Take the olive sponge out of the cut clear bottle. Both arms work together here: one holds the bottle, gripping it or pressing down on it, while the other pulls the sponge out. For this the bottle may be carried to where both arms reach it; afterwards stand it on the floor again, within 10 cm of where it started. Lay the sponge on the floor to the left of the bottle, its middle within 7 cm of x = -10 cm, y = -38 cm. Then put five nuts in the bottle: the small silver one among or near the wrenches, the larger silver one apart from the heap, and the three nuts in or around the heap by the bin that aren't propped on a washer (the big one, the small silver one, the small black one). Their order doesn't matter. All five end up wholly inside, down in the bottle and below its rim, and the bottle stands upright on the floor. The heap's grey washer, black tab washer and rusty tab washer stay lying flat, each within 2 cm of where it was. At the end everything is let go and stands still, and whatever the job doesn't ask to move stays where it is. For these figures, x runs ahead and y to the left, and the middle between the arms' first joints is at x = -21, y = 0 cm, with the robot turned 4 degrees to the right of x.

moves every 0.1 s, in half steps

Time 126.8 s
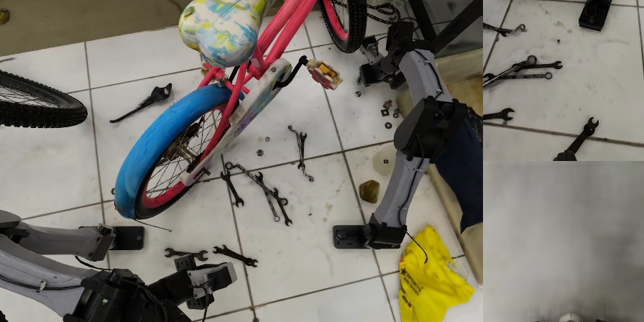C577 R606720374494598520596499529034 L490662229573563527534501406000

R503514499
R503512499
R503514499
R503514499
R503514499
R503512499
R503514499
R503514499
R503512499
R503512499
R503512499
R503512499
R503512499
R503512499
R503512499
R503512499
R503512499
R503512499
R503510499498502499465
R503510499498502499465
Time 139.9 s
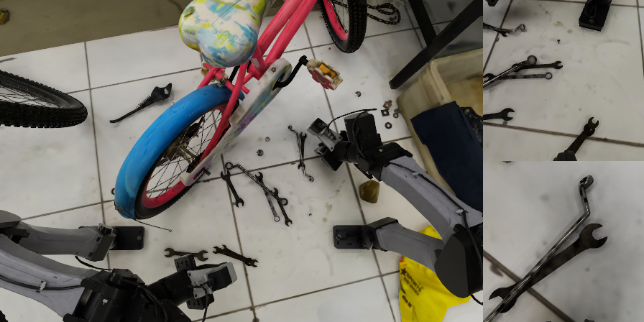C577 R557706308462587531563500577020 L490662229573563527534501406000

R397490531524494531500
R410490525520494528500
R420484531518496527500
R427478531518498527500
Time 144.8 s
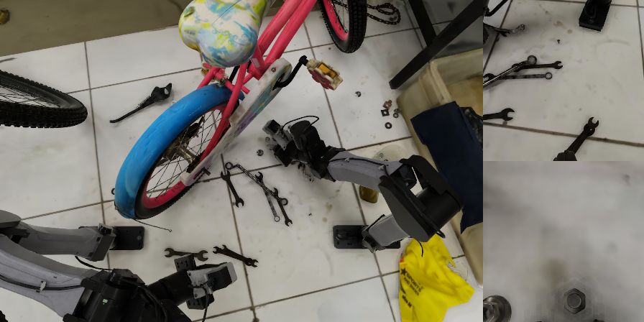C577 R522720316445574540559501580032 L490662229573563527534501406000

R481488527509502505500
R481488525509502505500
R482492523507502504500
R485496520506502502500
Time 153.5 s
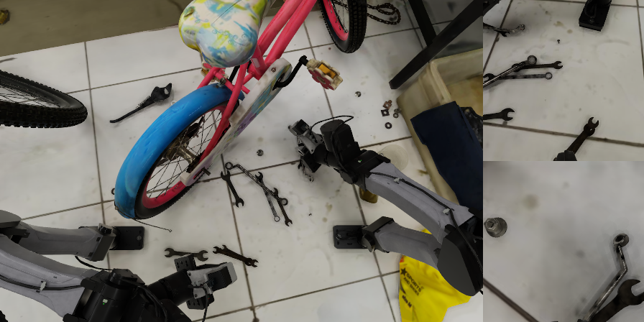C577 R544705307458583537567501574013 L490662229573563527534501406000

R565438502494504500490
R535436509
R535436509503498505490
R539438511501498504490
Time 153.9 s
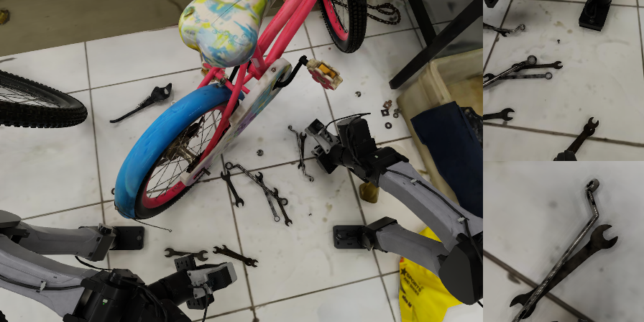C577 R556705305466589531571503570013 L490662229573563527534501406000

R557436512499502502490
R534436518505500504490
R536440512505498504490
R544442512504500501490
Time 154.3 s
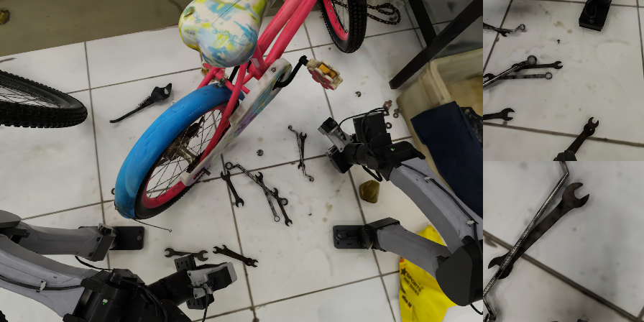C577 R567704303472593524574505567013 L490662229573563527534501406000

R565442515501504498490
R540442519506502502490
R543446516506500500490
R553454513503500497490
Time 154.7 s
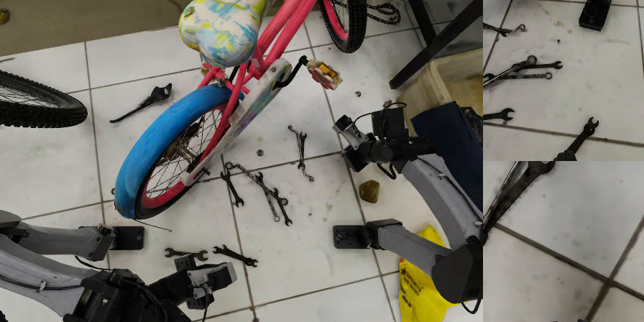C577 R577701302477595520578506563013 L490662229573563527534501406000

R573454514500506494490
R551456519504502495490
R554462516500500494490
R563466512499502491490
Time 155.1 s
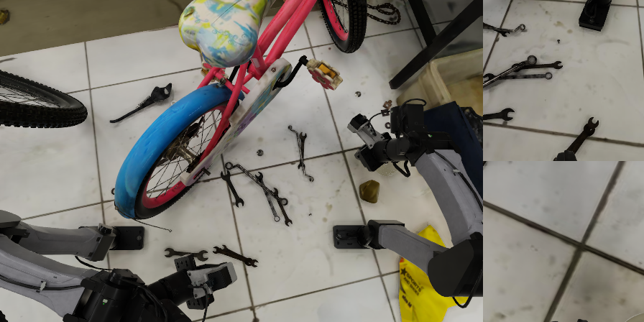C577 R588700301483597514581506559013 L490662229573563527534501406000

R584466515496506488490
R560466517501504490490
R560468516499502489490
R568468512497502489490
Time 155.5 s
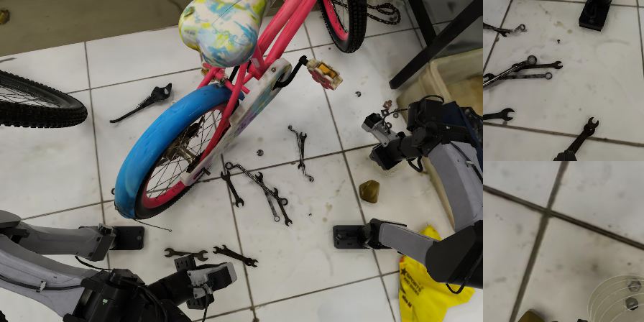C577 R599699299489599507584505554013 L490662229573563527534501406000

R589468512496508486490
R566470516499504489490
R561486512499502489490
R564500510498502487490
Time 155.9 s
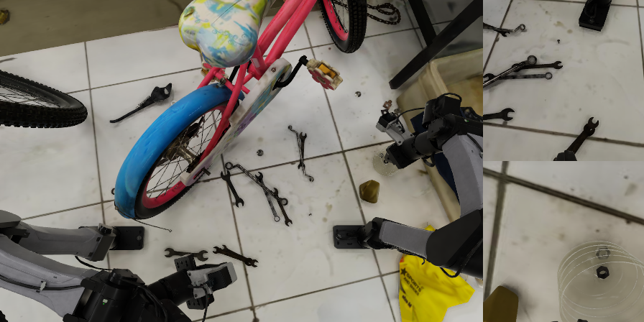C577 R609699298495600500586504550013 L490662229573563527534501406000

R574508512498506487490
R555518518502504488490
R533522528509500492490
R518526535515498494490
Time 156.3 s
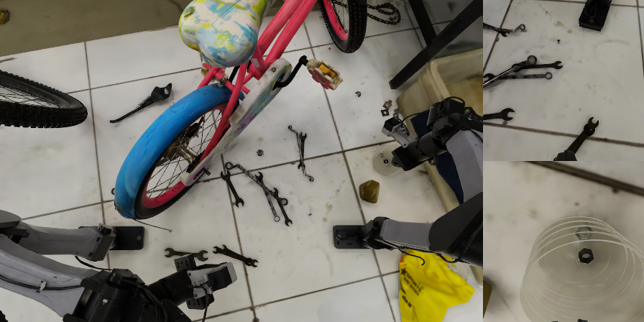C577 R616704296499600493588504548013 L490662229573563527534501406000

R515528532516498497490
R514516534516498497490
R513510536518500495490
R513506538518500495490
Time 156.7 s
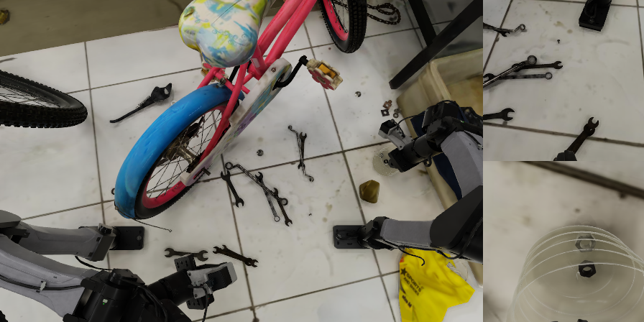C577 R616709296499600493587504548013 L490662229573563527534501406000

R510510533516500497490
R510510533515500499490
R510510533515500499490
R510510533515500499490
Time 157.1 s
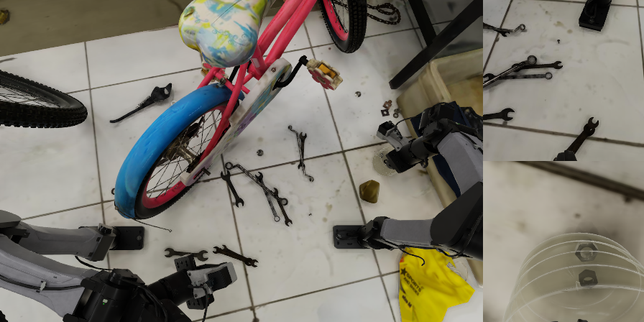C577 R616712296500600493587504549013 L490662229573563527534501406000

R510504533516500497490
R510498533516500497490
R511494531515500499490
R509492530515500499490
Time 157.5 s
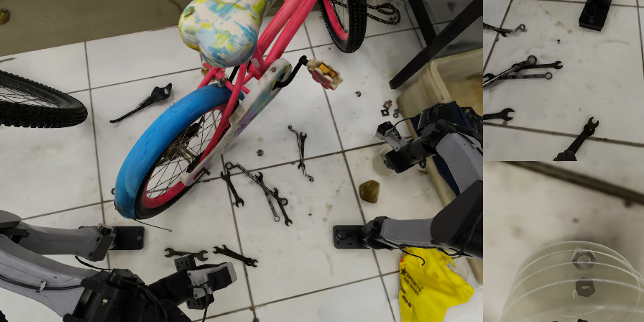C577 R617713296500600494587503549013 L490662229573563527534501406000

R509492530515500499490
R510492528513502498490
R510490528513502498490
R510490528513502498490
R510490528513502498490
R510490528513502498490
R510490528513502498490
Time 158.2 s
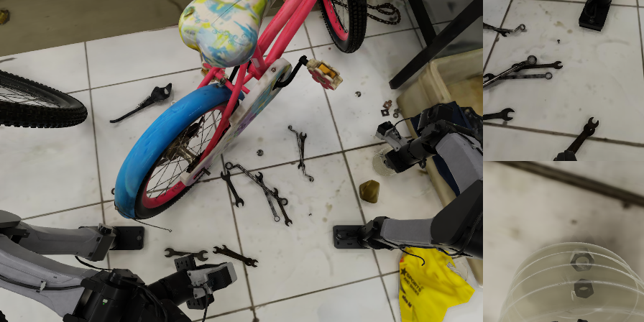C577 R617713297500600495587503549013 L490662229573563527534501406000

R508490528513502498490
R507490523511500499490
R505490518509500499490
R503490516508500501490
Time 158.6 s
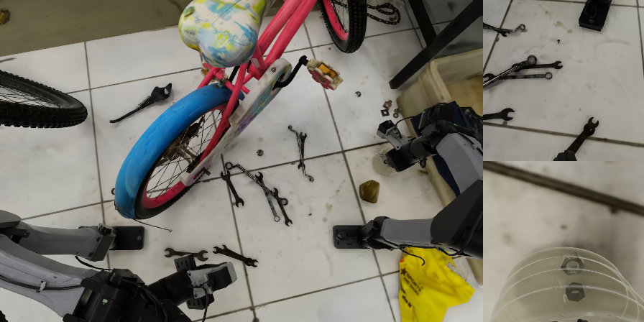C577 R617713298501600497587501549013 L490662229573563527534501406000

R503490516506500500490
R501490515506500500490
R501490515506500500490
R501490515506500500490
R501490515506500500490
R501490515506500500490
R501490515506500500490
R502492513506500500490
R501494511
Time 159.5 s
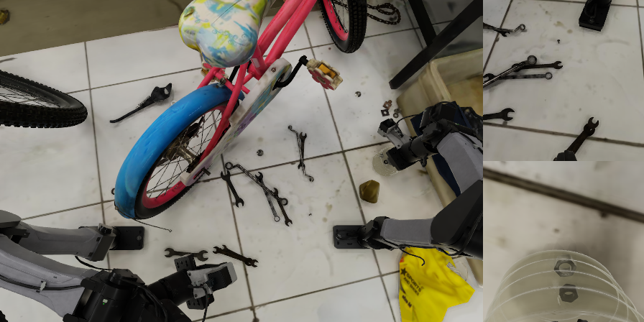C577 R618713299502600498588499548013 L490662229573563527534501406000

R498496506
R497496503
R497496503
R497496503501500503514
R497496503501500503508
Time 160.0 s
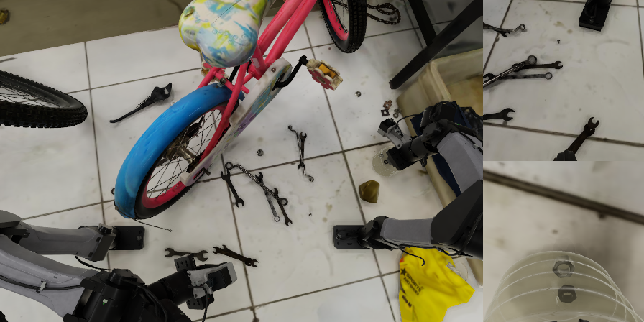C577 R618712300502600499588499548018 L490662229573563527534501406000

R497496503504500501506
R497498501
R496498501
R496498499
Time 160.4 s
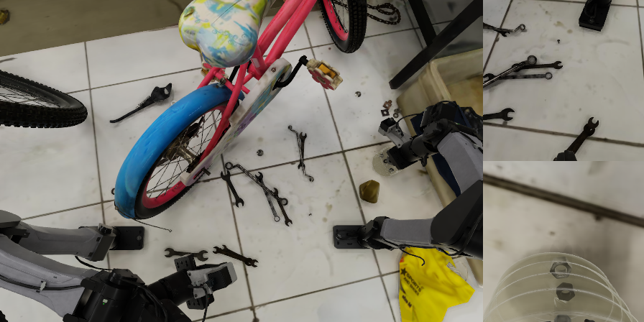C577 R618712300502600499588499548021 L490662229573563527534501406000

R496498499
R494452504
R492404510501502503500
R484404535503508503500
R470430547501514504500
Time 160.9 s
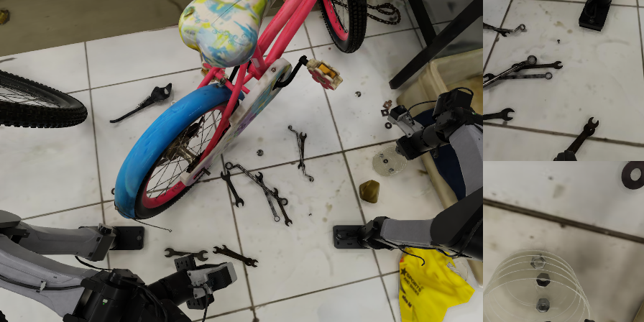C577 R620700308504600506588493547021 L490662229573563527534501406000

R455470546495520509500
R461498523488518511500
R465512531488522511500
R465512541492524510500
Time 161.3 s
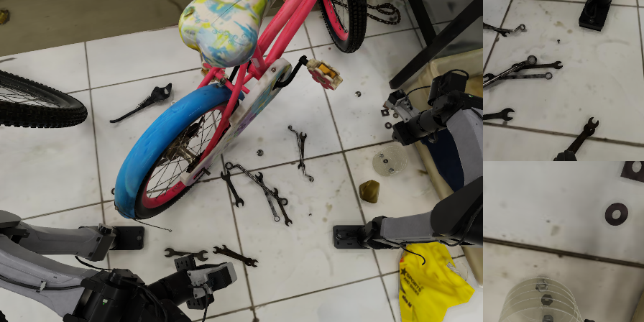C577 R616698316503600506591495542021 L490662229573563527534501406000

R464508564495524509500
R467508548498520508500
R469508549498522508500
R468510553498524508500
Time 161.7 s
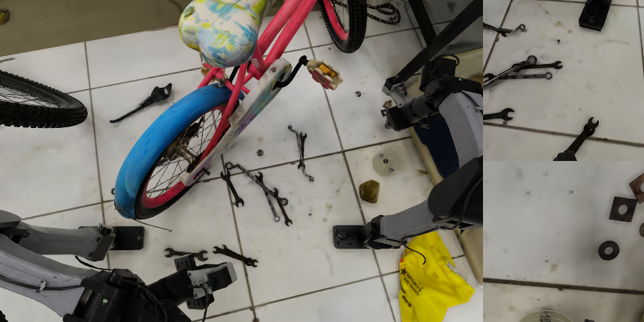C577 R613698327502600508594495534021 L490662229573563527534501406000

R465510575498526508500
R468514553496522507500
R469514549496522507500
R469514549496522507500
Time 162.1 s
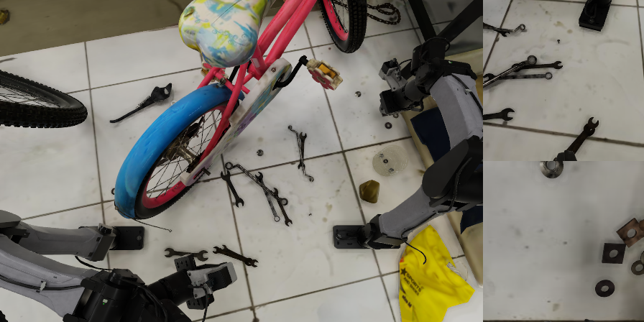C577 R609698339502599511597496526021 L490662229573563527534501406000

R468512565496524507500
R469514549494520506500
R472518535491520508500
R474518521491518508500
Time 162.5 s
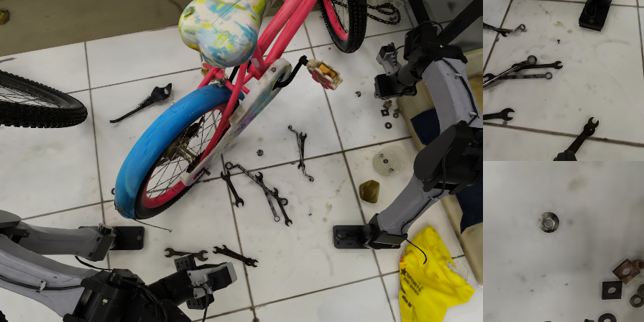C577 R606699350501599514598496518021 L490662229573563527534501406000

R476516522492516506500
R477516520492514506500
R479518514490512505500
R480518508490510505500
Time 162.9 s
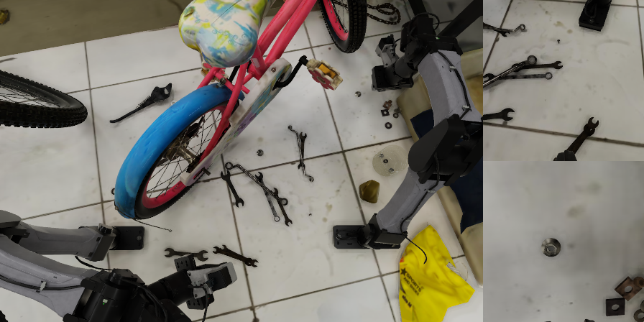C577 R605698356501599515599497513021 L490662229573563527534501406000

R482520503490508505500
R483520501490508505500
R482518503491508503500
R482518505491508503500
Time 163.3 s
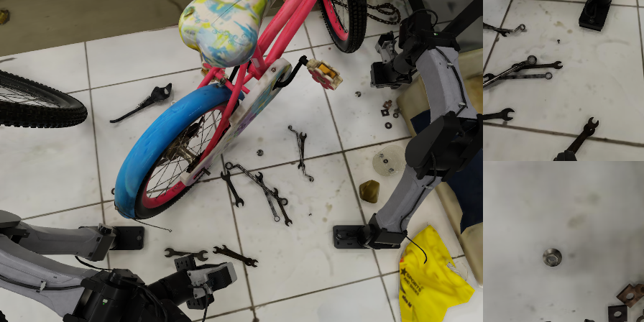C577 R604698359501599516599497510021 L490662229573563527534501406000

R482520498491506503500
R486520491491504503500
R488520486489504503500
R490520486491504503500
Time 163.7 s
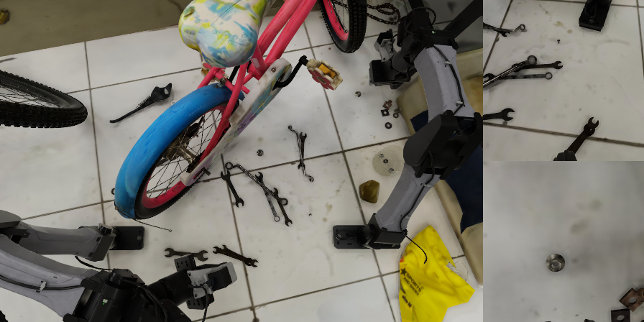C577 R603698360501599516600498509021 L490662229573563527534501406000

R490520486491504503500
R489520488491502503500
R489520488491502503500
R489520488491502503500
R489520488491502503500
R489520488491502503500
R491518489491502503500
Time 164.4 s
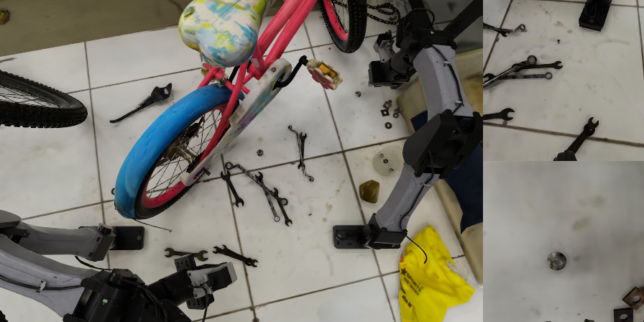C577 R603700359500599513600499508021 L490662229573563527534501406000

R492512491493502502500
R495504496
hold
hold
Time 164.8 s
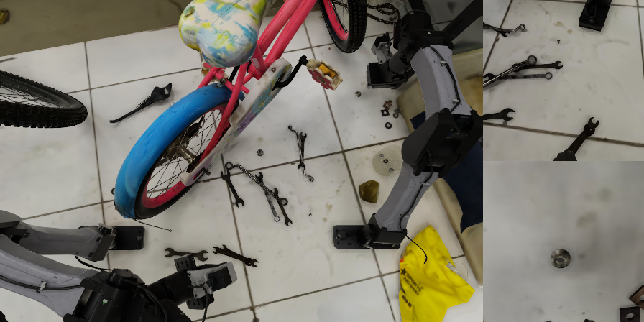C577 R602701359500599511600499508021 L490662229573563527534501406000

hold
hold
hold
R494530504494500500520
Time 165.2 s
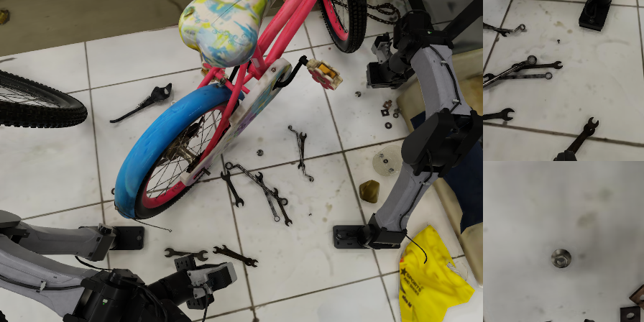C577 R602701359500599511600499508025 L490662229573563527534501406000

R491558508488500498520
R491574510485500499511
R495574503488500498500
R500556500
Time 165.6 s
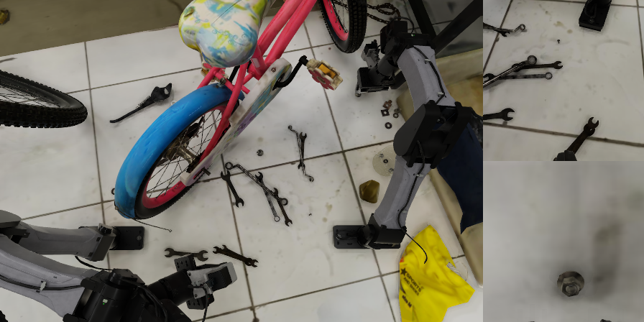C577 R600712359499600503600500508040 L490662229573563527534501406000

R504532506
R506526506
R506528506
R505528504
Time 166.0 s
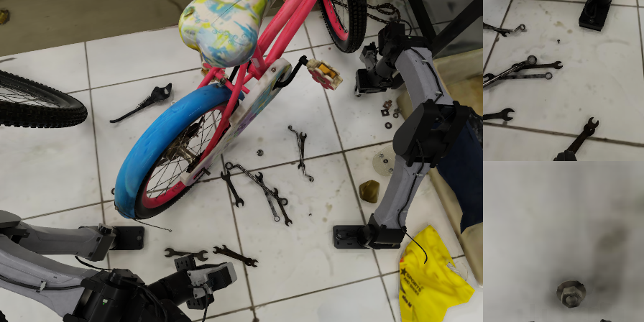C577 R600714360499600504600500508040 L490662229573563527534501406000

R505528504
R506526502
R506528502
R504528499
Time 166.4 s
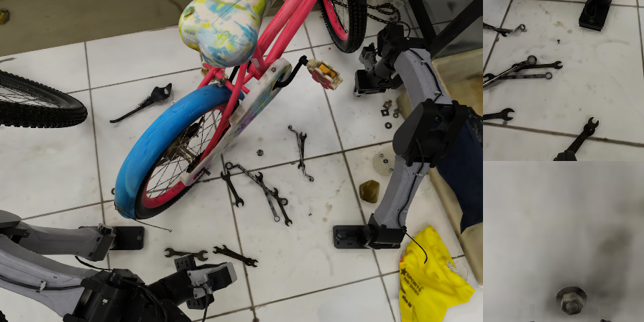C577 R600716360499600504600500508040 L490662229573563527534501406000

R506530500
R506532500
R506534502
R506536502
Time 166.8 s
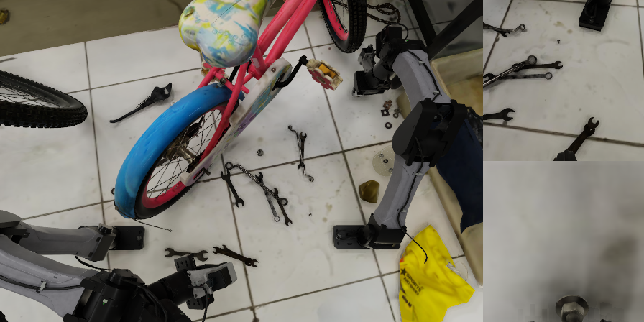C577 R600718360499600504600500508040 L490662229573563527534501406000

R504536499
R504530499
R506522500
R506518502
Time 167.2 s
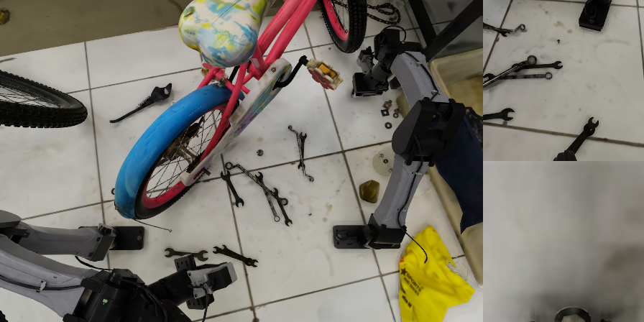C577 R600720360499600503600500508040 L490662229573563527534501406000

R506516500
R504516499
R504516499
R504516499
R504516499
R504516499
R504516499
R505514497
